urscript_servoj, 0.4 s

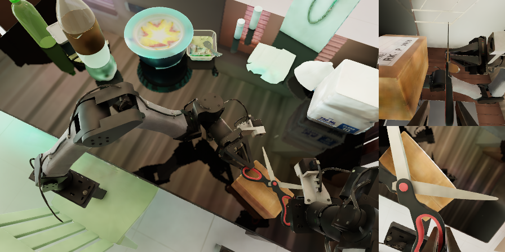R joints -10 61 55 -74 -7 -35, 190 -317 151, 19 11 -97, 43 -90 -2, 10. L joints -46 137 82 56 73 -93, 245 -181 133, -50 -87 -1, 3 -3 100, 34. Camera 54 -98 712, 37 17 -92, 42 -91 0
servoj([-0.1761, 1.0671, 0.9684, -1.2835, -0.1290, -0.6051]) # right
rq_move(228) # right
servoj([-0.8070, 2.3930, 1.4371, 0.9818, 1.2735, -1.6234]) # left
rq_move(161) # left

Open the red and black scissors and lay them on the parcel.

servoj([-0.1728, 1.0629, 0.9607, -1.2520, -0.1299, -0.5938]) # right
rq_move(255) # right
servoj([-0.7975, 2.3830, 1.4289, 1.0127, 1.3163, -1.6319]) # left
rq_move(160) # left
